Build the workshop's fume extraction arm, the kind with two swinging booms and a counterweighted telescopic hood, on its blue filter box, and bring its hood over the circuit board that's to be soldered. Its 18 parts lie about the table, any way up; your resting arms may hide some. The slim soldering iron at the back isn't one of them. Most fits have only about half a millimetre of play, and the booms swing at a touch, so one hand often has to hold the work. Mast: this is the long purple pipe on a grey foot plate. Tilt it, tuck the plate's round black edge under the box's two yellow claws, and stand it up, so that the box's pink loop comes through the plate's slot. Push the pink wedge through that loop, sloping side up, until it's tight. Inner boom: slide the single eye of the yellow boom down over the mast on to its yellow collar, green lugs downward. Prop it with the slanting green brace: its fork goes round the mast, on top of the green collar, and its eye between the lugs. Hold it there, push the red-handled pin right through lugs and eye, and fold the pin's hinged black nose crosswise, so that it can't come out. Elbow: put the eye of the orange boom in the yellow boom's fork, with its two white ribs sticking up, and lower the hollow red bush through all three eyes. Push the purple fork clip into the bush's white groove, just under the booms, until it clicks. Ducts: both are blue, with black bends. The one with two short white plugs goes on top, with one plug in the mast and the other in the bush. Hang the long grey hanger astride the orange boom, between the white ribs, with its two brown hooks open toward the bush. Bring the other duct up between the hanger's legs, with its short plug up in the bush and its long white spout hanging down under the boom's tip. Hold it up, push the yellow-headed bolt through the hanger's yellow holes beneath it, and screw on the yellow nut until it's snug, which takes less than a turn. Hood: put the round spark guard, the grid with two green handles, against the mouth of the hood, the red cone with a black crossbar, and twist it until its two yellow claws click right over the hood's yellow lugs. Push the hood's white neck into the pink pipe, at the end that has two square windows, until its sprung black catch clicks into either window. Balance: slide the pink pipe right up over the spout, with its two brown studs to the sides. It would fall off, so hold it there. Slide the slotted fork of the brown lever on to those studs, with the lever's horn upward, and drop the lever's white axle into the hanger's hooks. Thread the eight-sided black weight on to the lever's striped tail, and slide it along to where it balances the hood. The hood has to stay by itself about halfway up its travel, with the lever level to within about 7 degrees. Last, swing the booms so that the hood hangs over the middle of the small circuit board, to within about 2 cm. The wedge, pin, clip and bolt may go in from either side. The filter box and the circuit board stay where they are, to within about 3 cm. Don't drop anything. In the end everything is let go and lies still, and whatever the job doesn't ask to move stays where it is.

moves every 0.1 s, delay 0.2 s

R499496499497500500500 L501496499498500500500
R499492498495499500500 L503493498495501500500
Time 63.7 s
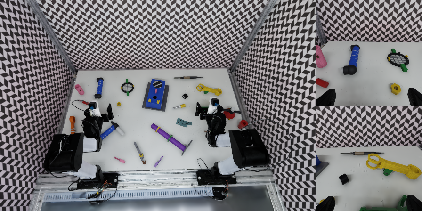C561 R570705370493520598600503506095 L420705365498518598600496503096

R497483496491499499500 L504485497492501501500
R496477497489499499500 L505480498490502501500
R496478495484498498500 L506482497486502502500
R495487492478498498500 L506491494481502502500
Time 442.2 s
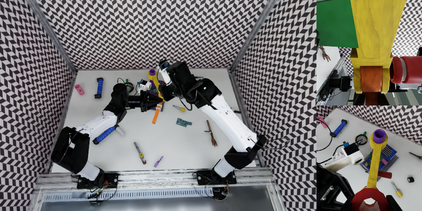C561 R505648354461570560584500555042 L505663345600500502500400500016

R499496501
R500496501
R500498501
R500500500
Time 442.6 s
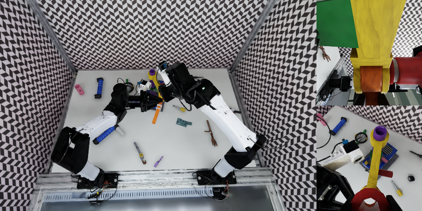C561 R505649354461571559584500555042 L505663345600500502500400500016

R501500500
R501499500
R502500501
R502500501
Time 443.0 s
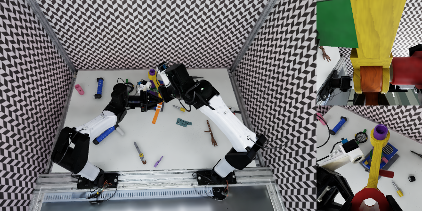C561 R505651355462571559584500555042 L505663345600500502500400500016

R502502501
R502504501
R502504502
R501504502
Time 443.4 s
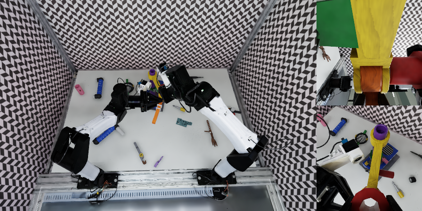C561 R505651354460570560584500555042 L505663345600500502500400500016

R501504502
R501504502
R501504502
R501504502
R500504501
R500504501
R499504500
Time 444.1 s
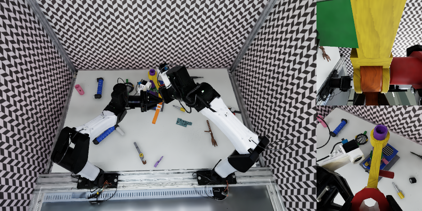C561 R505651354460569560584500555042 L505663345600500502500400500016

R500503500
R500503501
R500503501
R500503501
R500507501
R500510500
R500511501
R499513501
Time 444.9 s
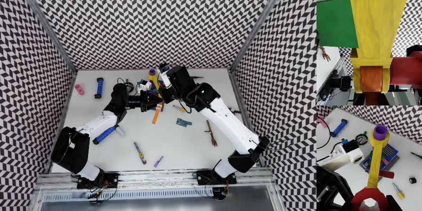C561 R505651354460568561583500555042 L505663345600500502500400500016

R498516500497500497490
R498518500497500497490
R498520500497500497490
R497522500496499496490
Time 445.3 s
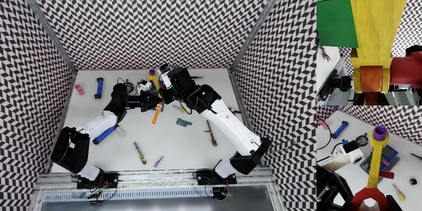C561 R505651354459567562583501555042 L505663345600500501500400500016

R497522500496499496490
R497522501495500495490
R498522501495500495490
R498522501495500495490
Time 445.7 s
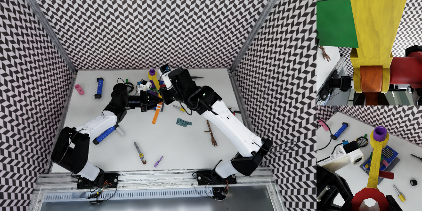C561 R505651354458566563583501555042 L505663345600500501500400500016

R498522501495500495490
R497522501495500495490
R498522501495500495490
R498522501495500495490
R498522501495500495490
R498522501495500495490
R498522501495500495490
R498522501495500495490
R498522501495500495490
R500500500500500500490
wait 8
R499502501497500498490
R498504501495500497490
R498504501495500497490
R498504500496500498490
R499503500
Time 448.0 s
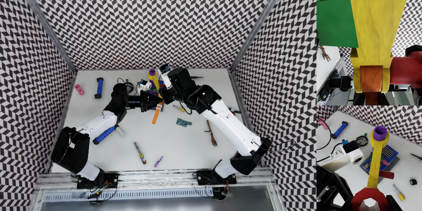C561 R505651354459567562583501555042 L505663345600500501500400500016

R499503500
R499503500
R499503500
R499503500
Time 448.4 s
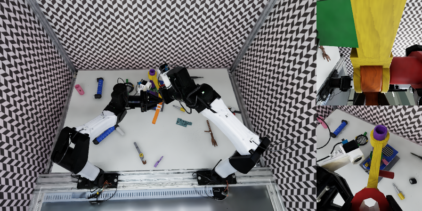C561 R505651354459568561583500555042 L505663345600500501500400500016

R499503500
R499503500
R499503500
R499503500
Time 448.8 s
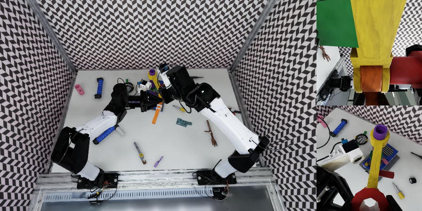C561 R505651354460569561583500555042 L505663345600500501500400500016

R499503500
R499503499
R499503499
R500504500 L501500500
R500505500499500499490 L501500499
R500505500 L502500498
R499506499 L502500498
R500506500498500498490 L501500498
R500506500
R501506500
R500506500
R500506500
R500506500
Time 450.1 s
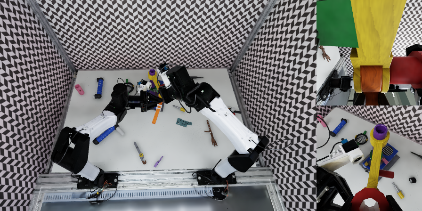C561 R505651354460569560584500555042 L505663345600500502500400500016

R501506500
R501506500
R500506500
R500506500
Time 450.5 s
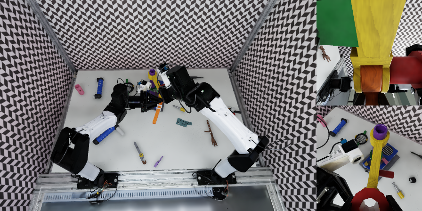C561 R505651354460569560584500555042 L505663345600500503500400500016

R500506500
R501506500
R500506500
R500506500
R500506500
R501506501
R501504500 L501499498
R501503500 L501499497
R500502500 L501500497
R501500500 L501500496
L501500497
R501497499 L501500497
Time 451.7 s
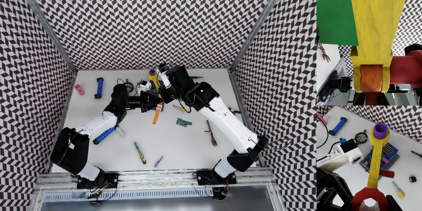C561 R505652355461570559584500555042 L505663345600500503500400500016

R501497499 L501500497
R501497499 L501500497
R501497499 L501500497
R501497499 L501500497
R501497500 L501500497
R502497500 L501500497
R501497500 L501500497
R501497499 L501500497
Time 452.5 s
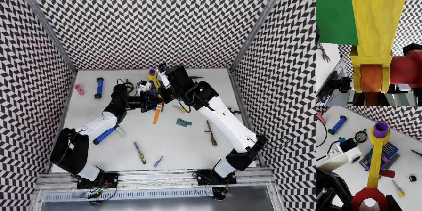C561 R505653355461571559584500555042 L505663345600500504500400500016

R501497499 L501500498
R501496500 L500499498
R501492500503500502490
R500491500503500502490
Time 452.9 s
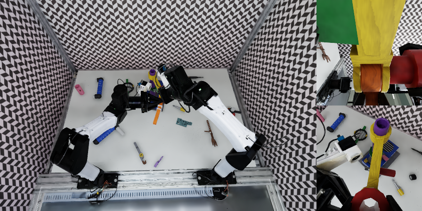C561 R505654354463573558584499555042 L506663344600501503500400500016

R500492500503500502490
R501495500504500503490
R501498500505500504490
R500499500506500504490
R499501500505500502490
R499503501503500501490
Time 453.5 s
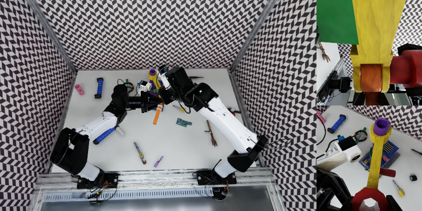C561 R505654354461571559584500555042 L506663344600501503501400500016

hold
R500495501503500502490
R500495501503500501490
R500495501503500501490
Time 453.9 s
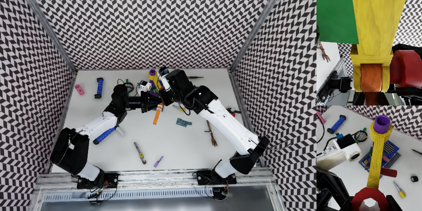C561 R505656354461570560584500555042 L506663344600501503501400500016

R500495501503500501490
R500495501
R500495501
R500495501
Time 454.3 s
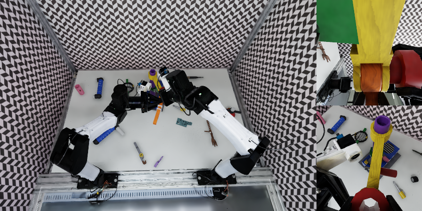C561 R505656354460569560583500555042 L506663344600501503501400500016

R500495501
R500495501
R500496501
R500496501
R500496501
R500496501
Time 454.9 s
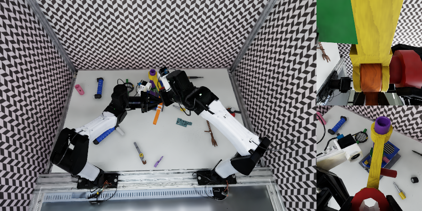C561 R505656354460569560583500555042 L506663344600500503500400500016

R500497501
R500497501
R500497501
R500497501
R500497501
R500497501
R500498501
R500498501
R500498501
R500498501
R500498501
R500498501
R500498501
R500499501
R500498501 L500501500500501500514
R500498501 L500501500500501500514
L501501500500501500513
R501502499 L501500505
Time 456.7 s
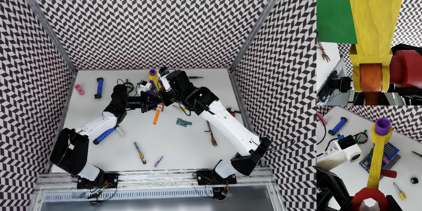C561 R505656354460568561583500556042 L506663344600500503500400500017

R500502499 L501501508500496500500
R500502499 L501501508500496500500
R500502499 L501500508500496500500
R500502499 L501501507500496500500
R500502499 L501500506500497500500
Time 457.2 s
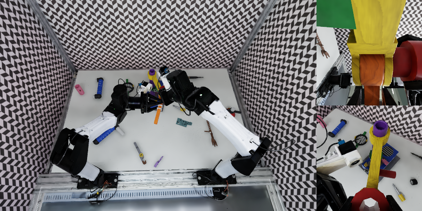C561 R505655355459567562584500555042 L506663342600500499500400500029

R500502499 L501500504
R500503499 L500500503
R500503499
R500503499
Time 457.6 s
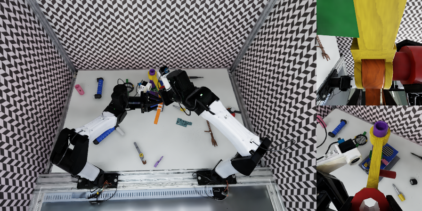C561 R505654355459567562584500555042 L506663344600500502500400500029

R500504499
R500503499
R499503499
R499503499
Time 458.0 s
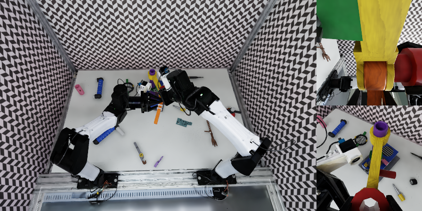C561 R505655354459567562583500555042 L506663344600501502501400500029

R499503499
R500503499
R500503499
R500506501
R500508502498501499490
R500509502
R500510502
R500512502
R500512501
R500512501
R500512502
R500511502
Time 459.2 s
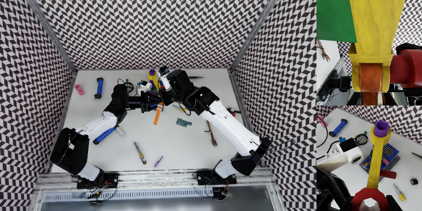C561 R505655354459567562583500555042 L506663344600501502500400500029

R500511502
R500509502
R500506502
R501506501
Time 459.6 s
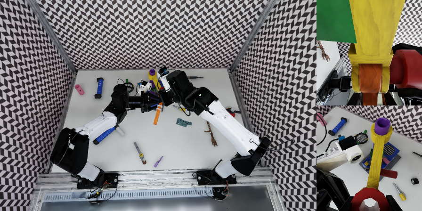C561 R505656354459568561583500556042 L506663344600501502500400500029

R501506501
R501505501
R500505502
R501505501
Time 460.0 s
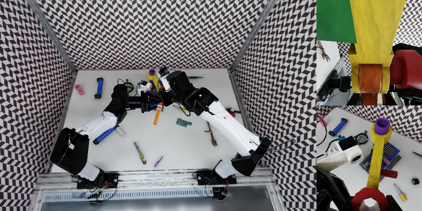C561 R505656354459567561583500555042 L506663344600500502500400500029

R500505501
R500505501
R500505501
R501505501
R500505501
R499502501
R498498500500500498490
R498495500500500497490
R498492499500500496490
R499492500500500497490
R500492500
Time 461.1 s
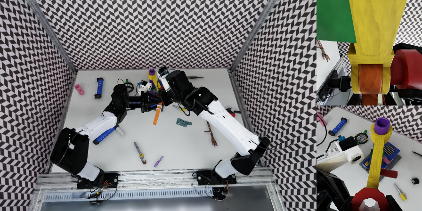C561 R504656354460569561583500555042 L506663344600500502500400500029

R501491500
R500490499503500500490
R500492499503500500490
R500494499
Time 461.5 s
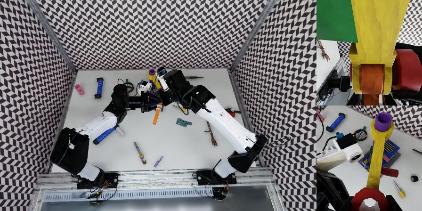C561 R504658355462571559584499555042 L506663344600501502500400500029

R501496500
R501499500503500501490
R501501500503500501490
R500502500503499501490
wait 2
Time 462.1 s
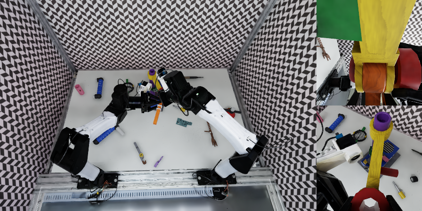C561 R505658355462570561584498554042 L506664344600501502501400501029

L500498500
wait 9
R499498500
R499496500
R500494500
R500492501
R500492501
R500492501
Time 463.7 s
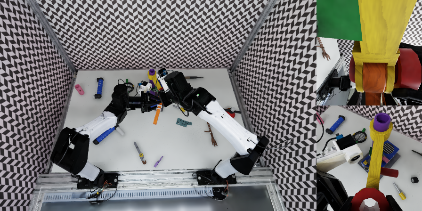C561 R505658355461569561584499554042 L506664344600501502501400501029

R499493501
R499495501
R499497500501498500490
R499498501
